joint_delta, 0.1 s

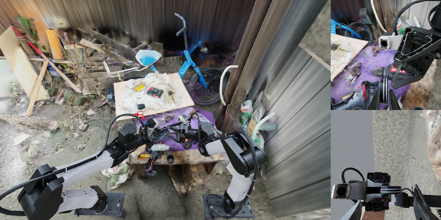R joints 23 104 38 75 -60 97, 304 -19 202, 11 99 8, 1 7 -100, 66. L joints -38 72 37 18 13 8, 294 32 212, 60 -75 -29, -79 -61 -6, 11. Camera -120 -12 852, 66 2 -75, 2 -100 -1

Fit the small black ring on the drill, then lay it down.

R502504500499501500500 L500500499501501501496
